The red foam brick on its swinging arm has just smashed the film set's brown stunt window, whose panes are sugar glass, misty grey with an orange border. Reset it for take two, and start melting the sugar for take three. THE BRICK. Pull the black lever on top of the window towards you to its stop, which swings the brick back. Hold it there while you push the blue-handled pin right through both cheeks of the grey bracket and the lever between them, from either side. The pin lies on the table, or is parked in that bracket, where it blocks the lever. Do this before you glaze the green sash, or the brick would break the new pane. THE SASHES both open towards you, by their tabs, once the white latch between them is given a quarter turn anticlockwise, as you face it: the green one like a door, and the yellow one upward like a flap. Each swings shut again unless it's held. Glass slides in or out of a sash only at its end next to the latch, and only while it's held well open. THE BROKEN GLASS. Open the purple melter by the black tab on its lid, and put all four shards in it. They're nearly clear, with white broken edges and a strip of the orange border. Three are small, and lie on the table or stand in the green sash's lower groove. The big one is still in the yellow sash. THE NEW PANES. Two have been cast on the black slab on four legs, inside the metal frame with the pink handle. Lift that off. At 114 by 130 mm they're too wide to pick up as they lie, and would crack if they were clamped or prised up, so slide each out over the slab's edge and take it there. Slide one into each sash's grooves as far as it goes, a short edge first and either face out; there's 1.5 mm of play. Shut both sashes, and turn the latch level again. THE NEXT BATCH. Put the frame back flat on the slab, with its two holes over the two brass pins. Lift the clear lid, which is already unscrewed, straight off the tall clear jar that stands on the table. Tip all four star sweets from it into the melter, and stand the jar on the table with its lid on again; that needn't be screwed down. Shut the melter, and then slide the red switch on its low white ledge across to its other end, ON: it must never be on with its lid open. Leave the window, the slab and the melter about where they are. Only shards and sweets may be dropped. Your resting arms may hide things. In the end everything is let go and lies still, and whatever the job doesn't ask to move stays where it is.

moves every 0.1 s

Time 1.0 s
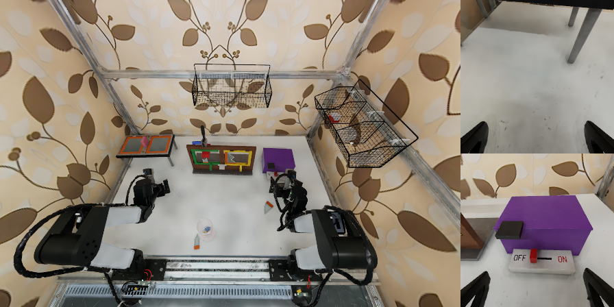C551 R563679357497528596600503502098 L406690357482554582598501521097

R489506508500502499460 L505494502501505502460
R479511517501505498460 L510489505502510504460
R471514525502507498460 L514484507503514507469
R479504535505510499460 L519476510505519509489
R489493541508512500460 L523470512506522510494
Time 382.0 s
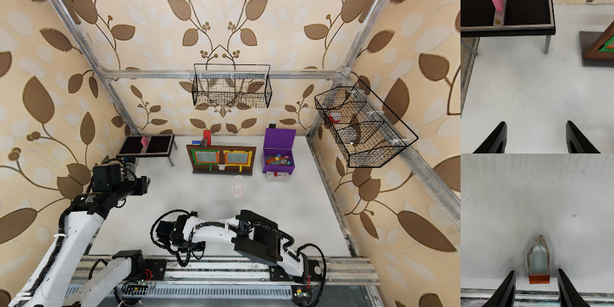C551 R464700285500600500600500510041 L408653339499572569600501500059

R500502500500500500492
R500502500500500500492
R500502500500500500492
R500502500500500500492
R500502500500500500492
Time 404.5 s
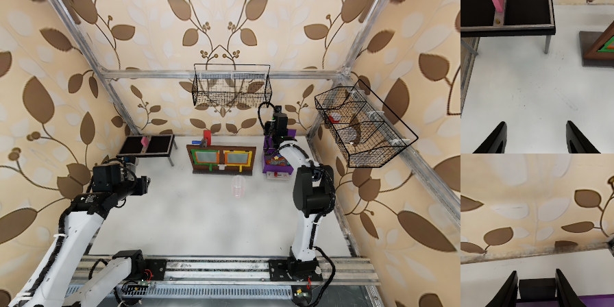C551 R556648422508537592600499491038 L408653339499572569600501500059

R499504499499498501495
R498504499499498501495
R498504499499498501495
R498504499499498501495
R497501484496498501509
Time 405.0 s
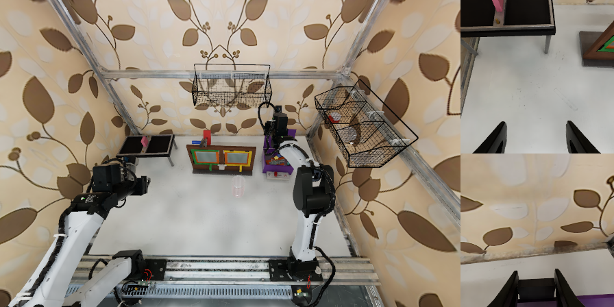C551 R556648422509537592600499491036 L408653339499572569600501500059

R496498469493498501500
R496498467492498501500
R495500457489498501500
R495502452488499501500
R495504456489499501500
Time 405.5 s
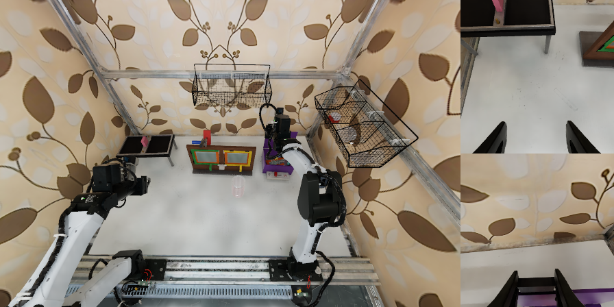C551 R556646412507542590600500493036 L408653339499572569600501500059

R495509453487499501500
R495513451487499501500
R495513456488499500500
R495519454487499500500
R495524453487500500500
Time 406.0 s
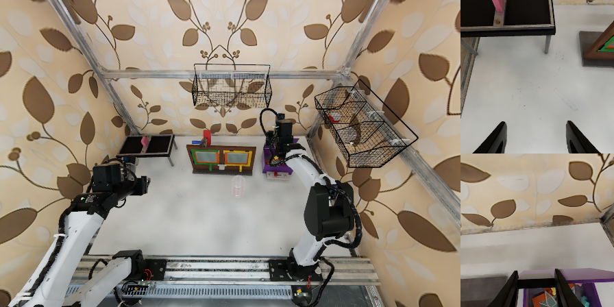C551 R555647400507550586600500492036 L408653339499572569600501500059

R496524457488499500500
R496530457486499500500
R496534457486499500500
R496533461486499500500
R496540461485499500500
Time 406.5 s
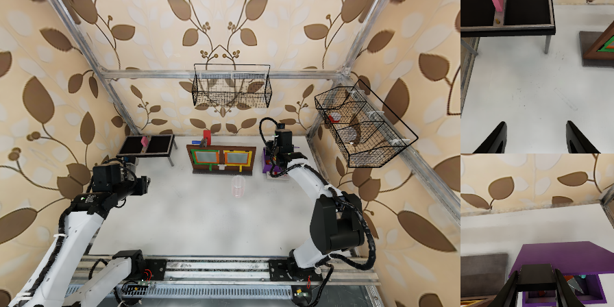C551 R554653388507556582600501491037 L408653339499572569600501500059

R497546462484498500500
R497544464485498499500
R497550466484498499500
R497555468484498499500
R498547473486498500500
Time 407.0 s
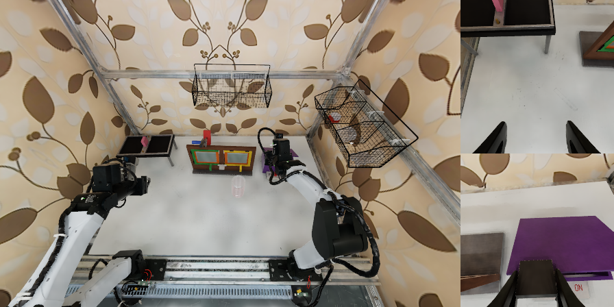C551 R553665380506565576600500492037 L408653339499572569600501500059

R498541478487499500500
R498533485490499500500
R499535486490499500500
R499540485489499500500
R499531487491499500522
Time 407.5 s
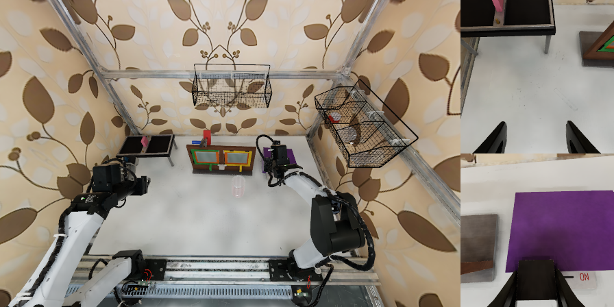C551 R553675376505572569600500493041 L408653339499572569600501500059

R499519490495500500522
R500510492497500500513
R500508492
R500508492
R501508492
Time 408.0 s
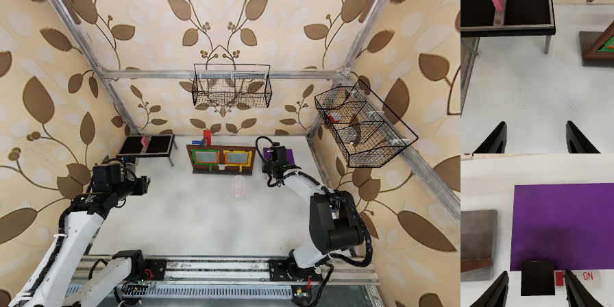C551 R553677376505573569600500493058 L408653339499572569600501500059

R501508492497500500500
R501508492497500500500
R500499483497500500500
R499489474497500500500
R500490470500500499495
R503492470503500499495
R507508477507501498495
R509519487510501498495
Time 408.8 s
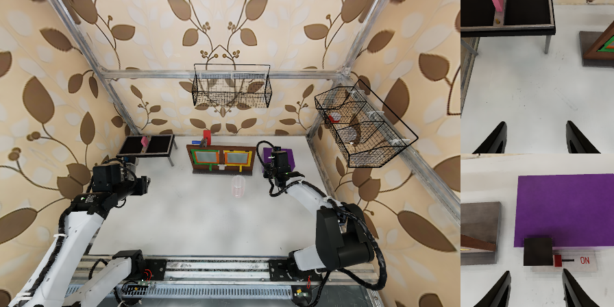C551 R552677368503571571600501494052 L408653339499572569600501500059

R509519494512501498495
R507505501512501498495
R507498506513501498495
R507499505512501497495
R508507501509501497495
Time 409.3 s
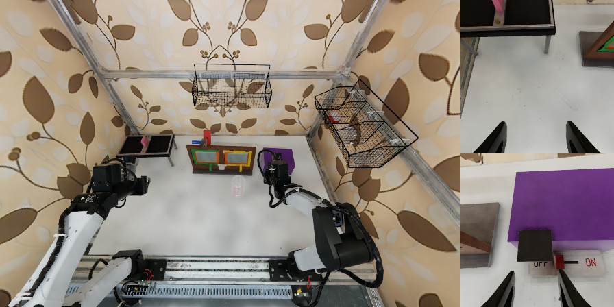C551 R553682368503561579600503494043 L408653339499572569600501500059

R508510499507501496495
R507509499506501497495
R507507499506501497495
R508508498506501497495
R508507498505501497495
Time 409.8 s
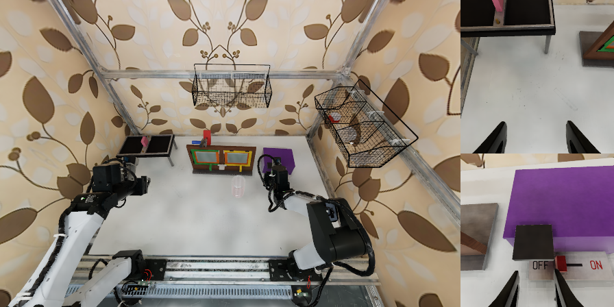C551 R553685368502556583600503495034 L408653339499572569600501500059

R508505497503502497495
R507501498502502497495
R507500497501502497495
R507503495500501497495
R507504494499501497495
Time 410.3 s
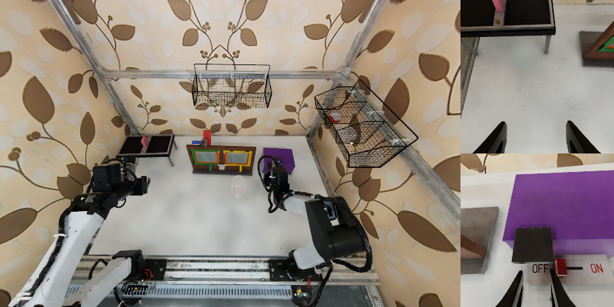C551 R553685369503553585600503495025 L408653339499572569600501500059

R507505494498501497495
R507506494498501497495
R507506494498501497495
R507506494498501497495
R507506494498501497495
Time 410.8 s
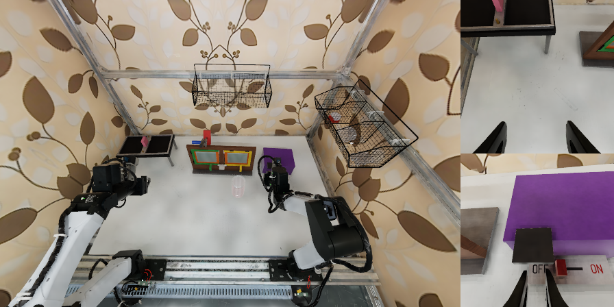C551 R553685369503553585600503495016 L408653339499572569600501500059

R507506494498501497495
R506505494498501497495
R505503496499501498495
R503501498500501499495
R502500498500501499495
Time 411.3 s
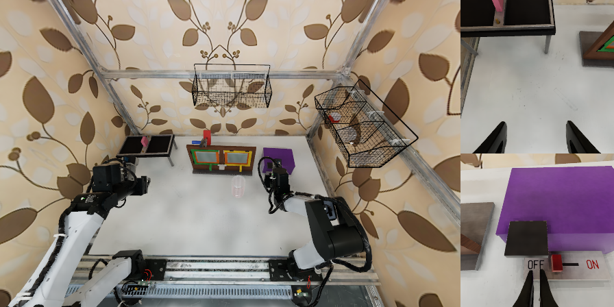C551 R554686368504554584600501495003 L408653339499572569600501500059

R502499498500501499495
R502499499
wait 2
R501499499500500500509
hold
R501504503500501500500
R501510507
R502515510
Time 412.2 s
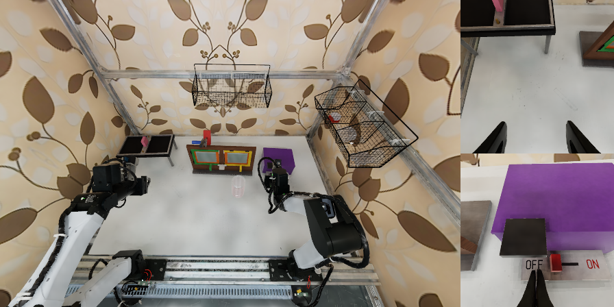C551 R555689368505555583600500494000 L408653339499572569600501500059

R503515511501502500500
R505507511502502500500
R506501511504501501500
R510496509504501501500
R513496507
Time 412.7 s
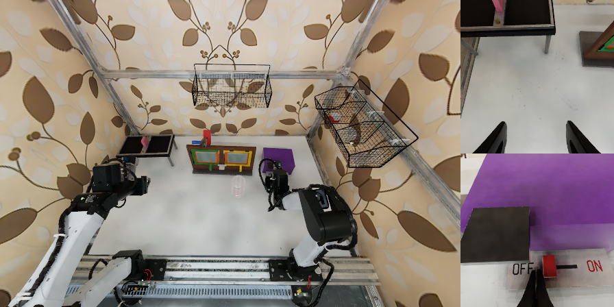C551 R558693370508555583600499491000 L408653339499572569600501500059

R513497504
R514498503
R515498502
R515499500
R515499500
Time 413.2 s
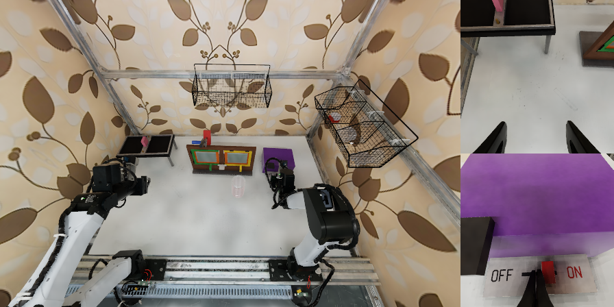C551 R564693371508554584600500491000 L408653339499572569600501500059

R515499499
R510499499
R509499499
R509499499
R509499499500503498500
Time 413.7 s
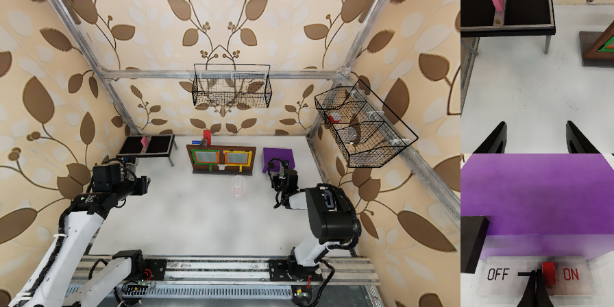C551 R565693371503554584600501495000 L408653339499572569600501500059

R503495493500503498500
R496491486500503499500
R493482475499502499540
R492474469498501499540
R499465460496499500540
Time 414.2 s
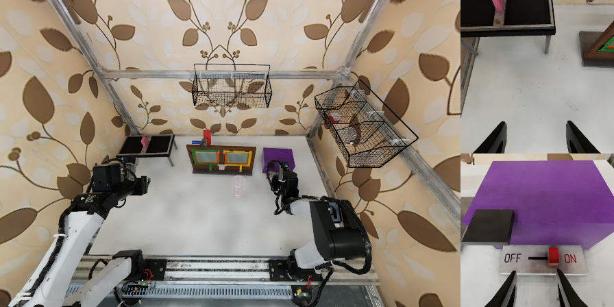C551 R563686364504552585600499496044 L408653339499572569600501500059

R503463452493496500521
R502481461491496501512
R499502473489496501500
R495521484487496501500
R495520489489496501500
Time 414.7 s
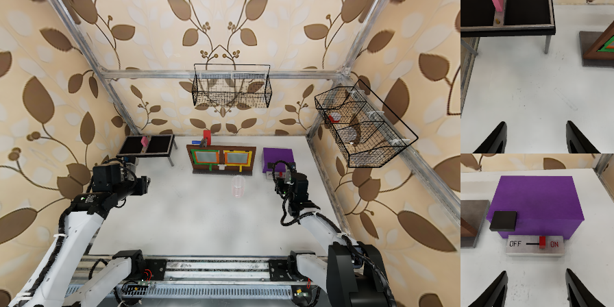C551 R564677355503555584600499497060 L408653339499572569600501500059

R495510494494497501500
R496506497497498501500
R496504498498498501500
R496503498498498502500
R496503498498498502500
R496503498498498501500
R496503498498498501500
R496503498498498501500
R496503498498498501500
R496503498498498502500
R496503498498498502500
R496502498
